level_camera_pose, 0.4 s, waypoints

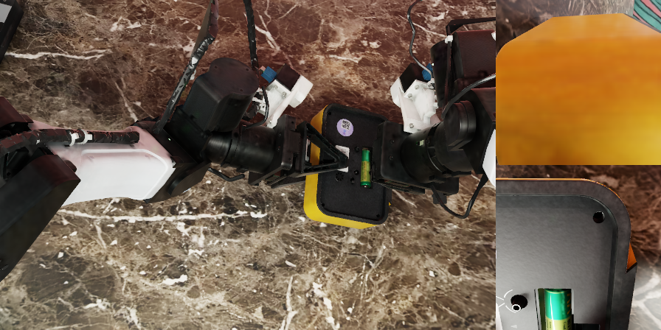R 162 698 213, -35 93 9, 93 36 -10, 0. L 103 708 226, 92 38 -9, 37 -93 -4, 40. Camera 754, 0 95 31, 100 0 0
R540674303465593509593536490000 L526677307592538491537407496040

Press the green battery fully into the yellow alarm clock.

R538678300465593508593535490000 L526678306592539491539408498024
